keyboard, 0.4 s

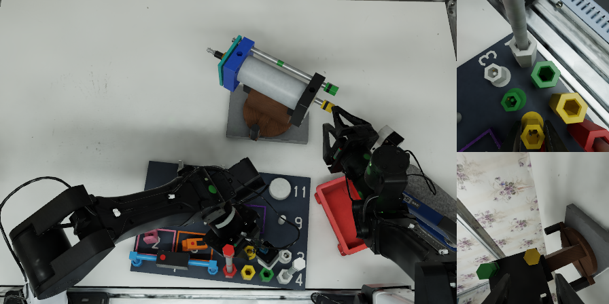R 213 857 380, -33 25 91, -20 92 -33, 44. L 49 955 141, 44 81 -39, -66 0 -75, 21. Camera 990, 1 94 34, 100 -1 0

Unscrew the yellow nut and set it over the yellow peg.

L> d2 f11 s1 x21
